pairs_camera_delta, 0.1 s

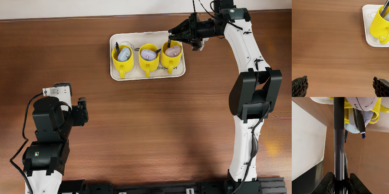R 95 -217 837, -92 6 39, -4 97 -24, 13. L -230 12 746, -4 -51 86, 100 -5 2, 69. Camera 907, -1 -35 -94

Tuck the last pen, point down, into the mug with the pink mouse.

R: position x=+2 y=+7 z=+35 rotation rx=-0.6 ry=+0.4 rz=-0.1 grip=-13 | L: rotation rx=+0.1 ry=+0.0 rz=+0.0 grip=-1
